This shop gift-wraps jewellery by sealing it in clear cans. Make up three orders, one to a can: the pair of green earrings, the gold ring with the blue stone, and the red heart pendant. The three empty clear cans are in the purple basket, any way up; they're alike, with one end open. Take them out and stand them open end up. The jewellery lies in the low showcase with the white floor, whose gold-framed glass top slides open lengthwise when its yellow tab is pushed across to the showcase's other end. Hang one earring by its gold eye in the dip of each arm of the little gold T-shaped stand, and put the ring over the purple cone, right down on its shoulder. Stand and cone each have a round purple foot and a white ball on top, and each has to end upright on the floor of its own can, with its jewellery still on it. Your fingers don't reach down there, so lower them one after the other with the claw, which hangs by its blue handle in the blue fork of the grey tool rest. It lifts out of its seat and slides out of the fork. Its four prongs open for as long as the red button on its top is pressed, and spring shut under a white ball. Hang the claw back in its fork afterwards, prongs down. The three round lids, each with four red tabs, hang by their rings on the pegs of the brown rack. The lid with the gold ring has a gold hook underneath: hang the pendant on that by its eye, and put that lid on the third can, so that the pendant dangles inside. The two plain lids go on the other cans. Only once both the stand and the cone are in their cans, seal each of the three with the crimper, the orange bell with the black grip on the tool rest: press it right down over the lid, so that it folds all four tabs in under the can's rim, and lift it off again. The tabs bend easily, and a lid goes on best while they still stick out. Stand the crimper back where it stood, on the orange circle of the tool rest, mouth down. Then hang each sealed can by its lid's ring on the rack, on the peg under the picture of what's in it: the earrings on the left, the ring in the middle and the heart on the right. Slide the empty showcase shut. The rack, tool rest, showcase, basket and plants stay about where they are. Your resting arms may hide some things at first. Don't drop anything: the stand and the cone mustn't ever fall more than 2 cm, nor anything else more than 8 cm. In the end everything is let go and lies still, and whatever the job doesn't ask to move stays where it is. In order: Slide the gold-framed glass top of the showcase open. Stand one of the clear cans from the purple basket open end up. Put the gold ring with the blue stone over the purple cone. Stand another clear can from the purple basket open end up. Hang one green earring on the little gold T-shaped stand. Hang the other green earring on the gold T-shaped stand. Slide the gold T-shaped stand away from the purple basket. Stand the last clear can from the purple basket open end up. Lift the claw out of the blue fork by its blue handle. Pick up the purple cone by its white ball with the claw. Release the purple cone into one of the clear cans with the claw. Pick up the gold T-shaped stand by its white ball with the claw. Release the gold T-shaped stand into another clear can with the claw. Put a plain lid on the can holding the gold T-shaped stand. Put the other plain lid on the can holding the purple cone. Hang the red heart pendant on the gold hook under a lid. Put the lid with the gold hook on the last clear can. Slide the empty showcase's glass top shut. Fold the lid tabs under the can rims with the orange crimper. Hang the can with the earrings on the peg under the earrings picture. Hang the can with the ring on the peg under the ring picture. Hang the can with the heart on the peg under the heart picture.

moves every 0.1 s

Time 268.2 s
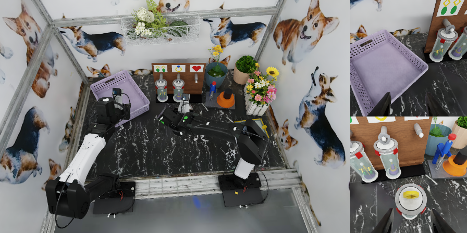C558 R507700386517552584598498481048 L434690388515549586599499484046

L503495501
L501496500
hold
hold
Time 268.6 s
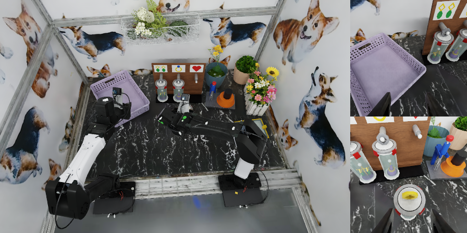C558 R508700386519551584598496480048 L435689388517547587598499482046

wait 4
R501501503
R502502507
R504504515500501501500
R504506520
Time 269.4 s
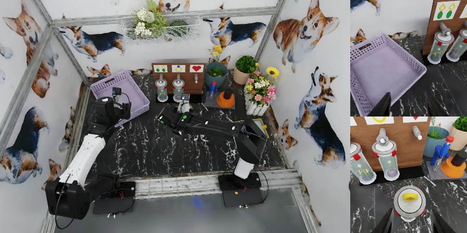C558 R508700387520550584598497479048 L434689388516547587598499482046

R505511523
R502515522
R499519517
R499523513498497500500
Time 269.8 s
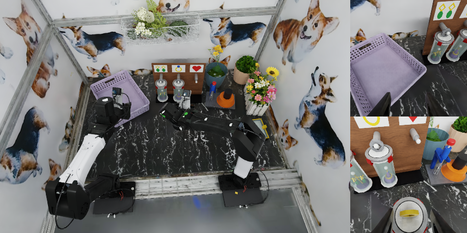C558 R510701393521549584597497477048 L434689388516547587598499482046

R499523509498497500500
R499520507498497501500
R499516506498498501500
R499513505498498501500
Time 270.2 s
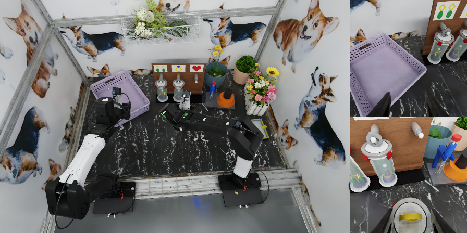C558 R510706395521549584597496478048 L434689388516547587598499482046

R499512503498498501500
R499510502498498501500
R500510501497498501500
R501509501497498501500
